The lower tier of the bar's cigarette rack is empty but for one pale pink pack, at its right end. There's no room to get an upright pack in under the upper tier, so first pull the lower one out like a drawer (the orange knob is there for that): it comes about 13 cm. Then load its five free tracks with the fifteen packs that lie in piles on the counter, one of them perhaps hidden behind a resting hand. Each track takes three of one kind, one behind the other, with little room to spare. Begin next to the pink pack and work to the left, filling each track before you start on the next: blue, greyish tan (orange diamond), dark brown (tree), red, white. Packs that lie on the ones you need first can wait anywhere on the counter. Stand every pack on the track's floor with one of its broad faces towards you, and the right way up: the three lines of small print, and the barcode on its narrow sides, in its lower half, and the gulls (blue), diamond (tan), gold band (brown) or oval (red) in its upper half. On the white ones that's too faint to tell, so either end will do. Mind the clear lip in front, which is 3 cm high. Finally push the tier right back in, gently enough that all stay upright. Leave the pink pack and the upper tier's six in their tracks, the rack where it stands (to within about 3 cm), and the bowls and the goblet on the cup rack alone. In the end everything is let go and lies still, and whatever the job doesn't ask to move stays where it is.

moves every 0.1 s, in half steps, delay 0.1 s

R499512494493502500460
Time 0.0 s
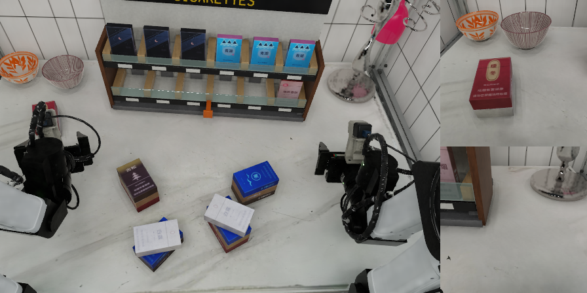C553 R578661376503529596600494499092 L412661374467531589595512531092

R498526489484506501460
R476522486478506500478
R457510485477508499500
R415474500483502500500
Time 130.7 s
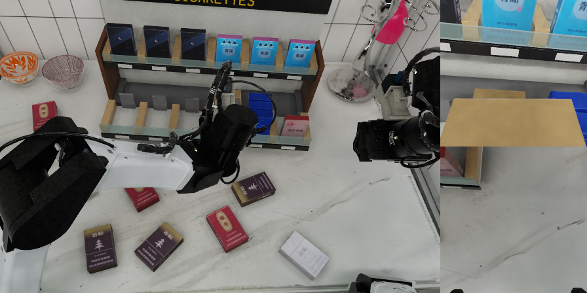C553 R579629353500586550600498504068 L507646386509531595599491493049

L491488513507496500490
L497480508509496497490
L500478507509498497490
L500478507509496497490
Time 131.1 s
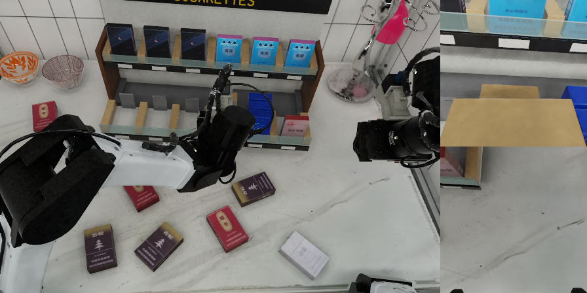C553 R579629353500586550600498504068 L505649388507532594600494494049

L500478507509496497490
L500478507509496494490
L498478506509496494490
L499480504508498496490
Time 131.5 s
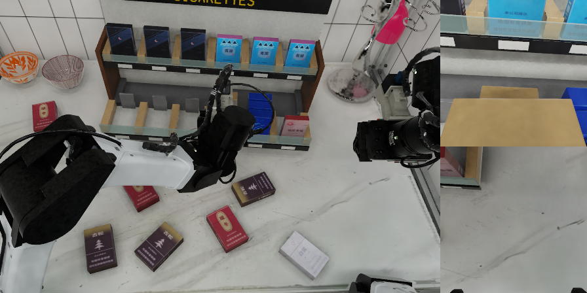C553 R579629353500586550600498504068 L505648388507531595600494494049

L499486504
L499492502
hold
hold
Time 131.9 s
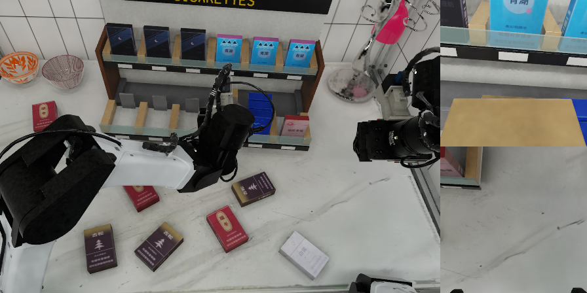C553 R579629353500586550600498504068 L506646389507528596600493495049

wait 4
L498504499
L498508499
L498512499496500502490
L497518498
L498526499495500504490
L498536499494500505490
L498548499492500509490
L500558500490500510490
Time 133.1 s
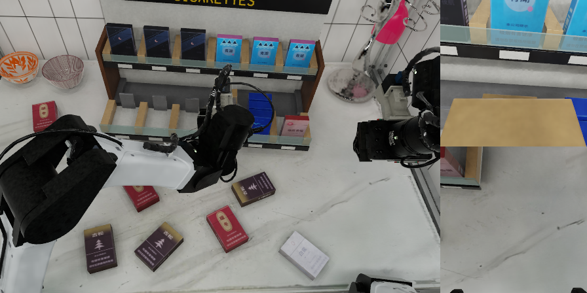C553 R579629353500586550600498504068 L505648389507528596600493495049

L499564497490500510490
L499564497489500512490
L501560498489500509490
L503554499489500509490
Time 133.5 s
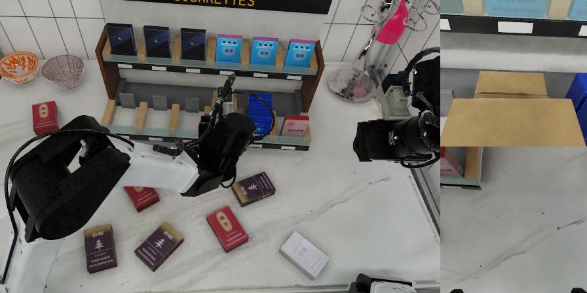C553 R579629353500586550600498504068 L505655389505532595600498495049

L504542501490500508490
L506528502492500504490
L508512503
L508502506
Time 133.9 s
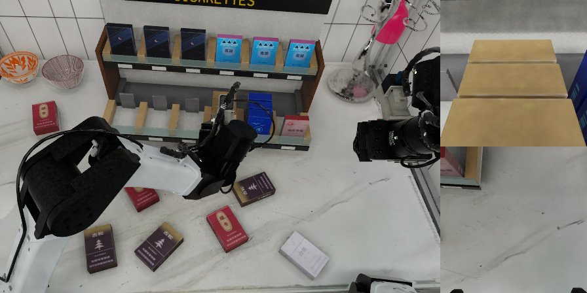C553 R579629353500586550600498504068 L505662388503536593600503495049

L509502504
L508502503
L508504503
L506504502
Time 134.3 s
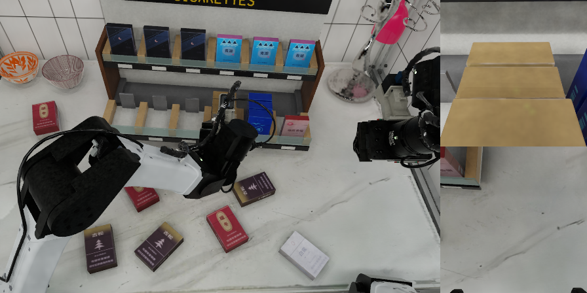C553 R579629353500586550600498504068 L505661388503536593600503495049

L506504502
L504504501
hold
hold
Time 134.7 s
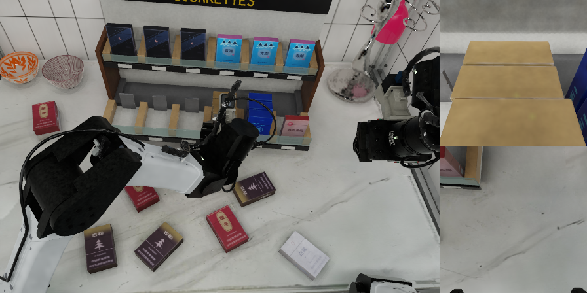C553 R579629353500586550600498504068 L505662389503537593600502496049

hold
hold
hold
L500500500500500500530
L500500500500500500530
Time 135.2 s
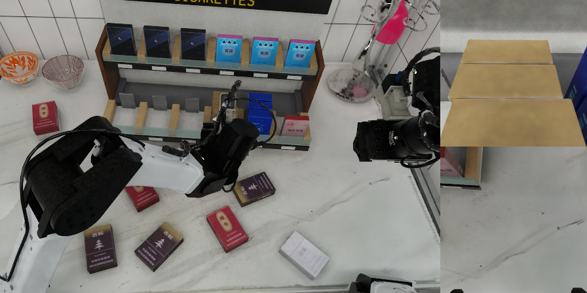C553 R579629353500586550600498504068 L506662389503537593600502496053

L500500500502500501520
hold
hold
hold
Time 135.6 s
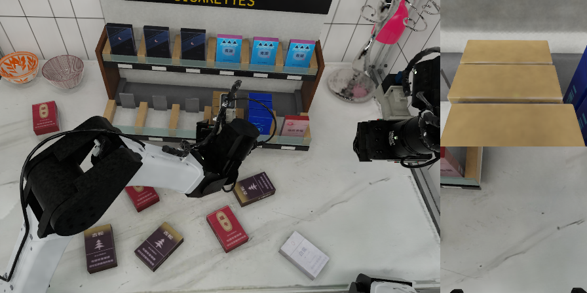C553 R579629353500586550600498504068 L506662389504537593600502495077

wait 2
L498494499
L498492499501500498500
L496476495
L496462492499502497500
L489442478487506498500
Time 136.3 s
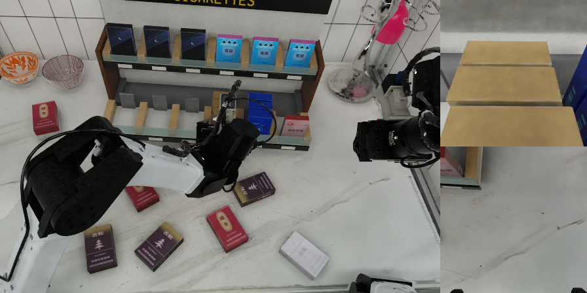C553 R579629353500586550600498504068 L506662389504537593600502495077

L483422464474508499500
L476398442457516499500
L473390426441520501500
L464412407431528506500
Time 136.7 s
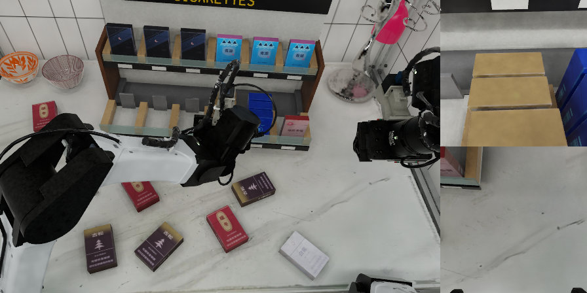C553 R579629353500586550600498504068 L505652384508548588599501490077

L452442389423532513500
L432492366418536524500
L422522349415536529500
L417538338414536533500
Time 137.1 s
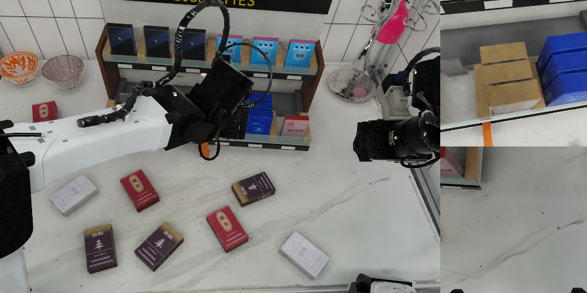C553 R579629353500586550600498504068 L502638375518568571597498477077

L418534337416534534500
L423530345418532534500
L425526351420532535500
L427530360422534539500
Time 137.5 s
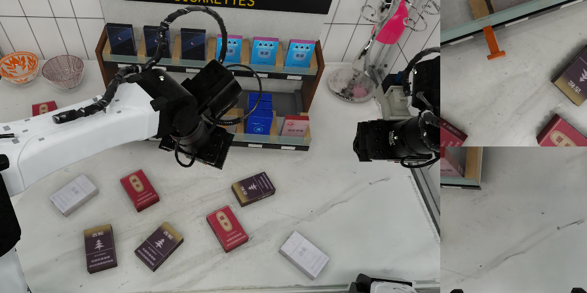C553 R579629353500586550600498504068 L491643353513594533592501461077

L427540367423536542500
L427556377425538545500
L429560385429538546500
L437558401440534541500
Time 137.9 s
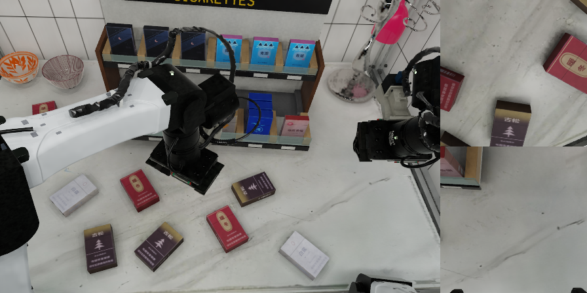C553 R579629353500586550600498504068 L485648341501600504585501447077

L446556412449530535500
L452548428461522529500
L457542436466514525500
L464522451475508519500
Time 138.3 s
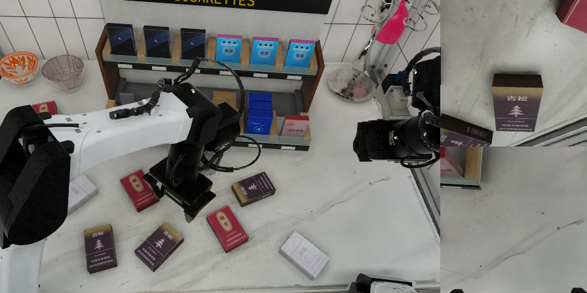C553 R579629353500586550600498504068 L479659332482597482576502435077

L471506461481504514500
L473496465485502511500
L474494467486502510500
L474492467488502511500
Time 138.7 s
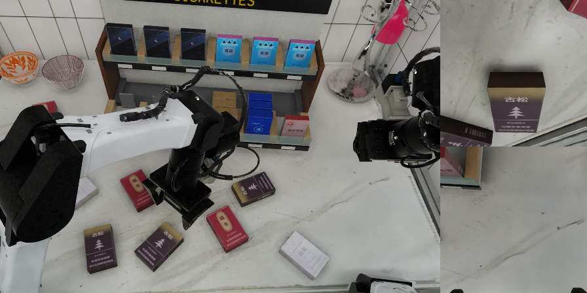C553 R579629353500586550600498504068 L478661331479596479574501433077

L474492467488502511500
L477492470489500509500
L483490479491500506500
L489490488495500504500
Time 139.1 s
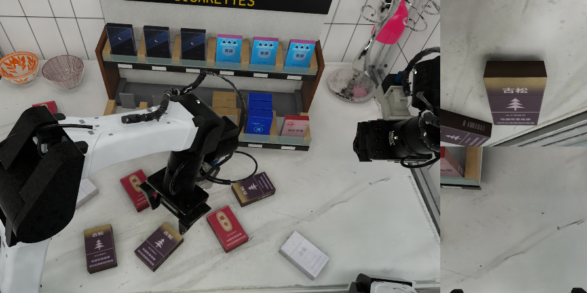C553 R579629353500586550600498504068 L476661328476594475574501432077

L495490494
L498494499
L502494501
L503496502
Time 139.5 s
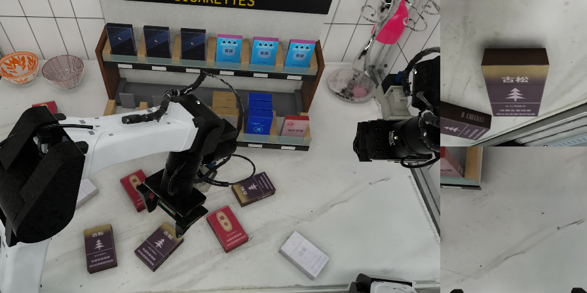C553 R579629353500586550600498504068 L474661327474593473574501432077

L502496504
L503496502
L502496504
L502496504
L502498504
hold
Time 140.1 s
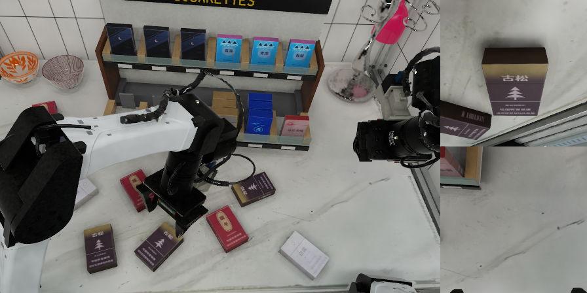C553 R579629353500586550600498504068 L475660327474593473574501432077

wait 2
L507506507502500497506
L512510511506498495506
L517532514507498493500
L520552516508498491500
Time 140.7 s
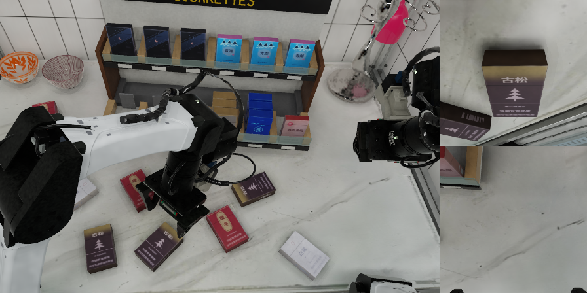C553 R579629353500586550600498504068 L475660327475593474574501432082

L513574509503498495500
L508588503
L501588498498498503500
L496586495495498507500
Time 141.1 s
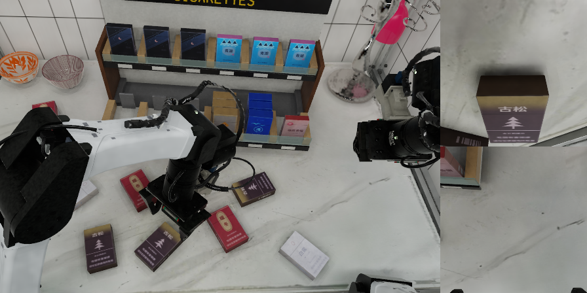C553 R579629353500586550600498504068 L476666328478595477574500432082

L496570495495498507500
L495554494495498507500
L496538495497498505500
L496532495497498505500
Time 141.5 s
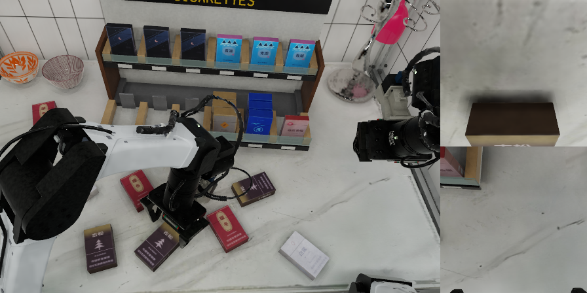C553 R579629353500586550600498504068 L475674327477594476574500432082

L495530494495498507500
L495528494495498507500
L495528494495498507500
L495528494495498507500
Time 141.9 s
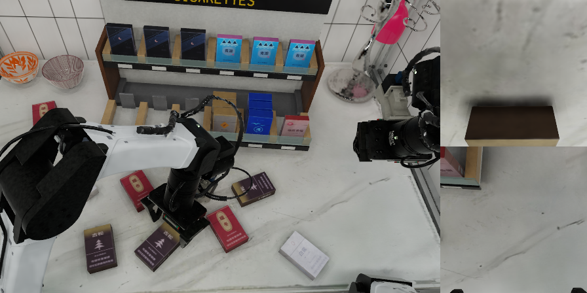C553 R579629353500586550600498504068 L476675328477594476574500432082

L495524494495498507500
L496514495
L498506499
hold
